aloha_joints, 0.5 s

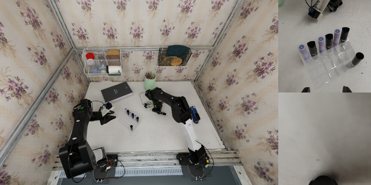R joints 32 138 112 -79 11 -36, 356 -119 14, -11 -30 -95, 93 -36 1, 19. L joints 17 71 52 -62 55 77, 242 235 184, 34 -76 -55, -91 -41 0, 35. Camera -135 70 879, 64 -2 -77, -2 -100 1
[0.299, 1.236, 0.911, -1.074, 0.966, 1.346, 0.37, 0.560, 2.415, 1.950, -1.378, 0.191, -0.630, 0.20]

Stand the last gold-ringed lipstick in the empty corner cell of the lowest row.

[0.631, 1.226, 0.735, -1.238, 1.054, 1.267, 0.37, 0.561, 2.295, 1.928, -1.371, 0.183, -0.630, 0.13]
